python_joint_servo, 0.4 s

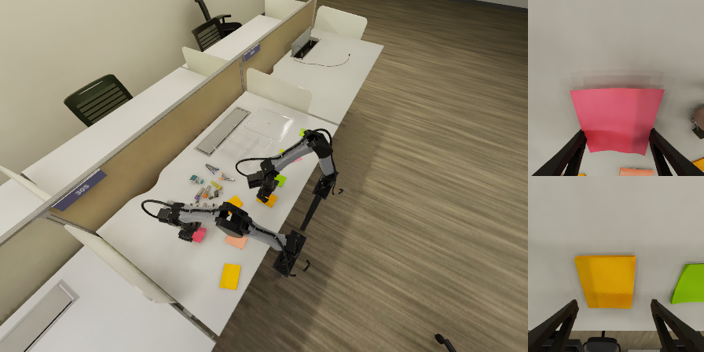R joints 47 112 79 -57 0 45, 241 31 40, -2 -1 -100, 3 -100 1, 93. L joints 20 142 125 -73 -2 6, 447 398 26, -2 2 -100, 24 -97 -3, 74. Camera -5 473 1016, 28 -46 -84, -85 -52 0
right.servo_j([0.819, 1.961, 1.381, -1.003, -0.006, 0.791])
right.gripper.move(0.093)
left.servo_j([0.347, 2.484, 2.182, -1.282, -0.029, 0.109])
left.gripper.move(0.074)

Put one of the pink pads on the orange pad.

right.servo_j([0.662, 1.743, 1.209, -1.034, -0.007, 0.617])
left.servo_j([0.281, 2.262, 1.932, -1.250, -0.020, 0.074])
left.gripper.move(0.062)
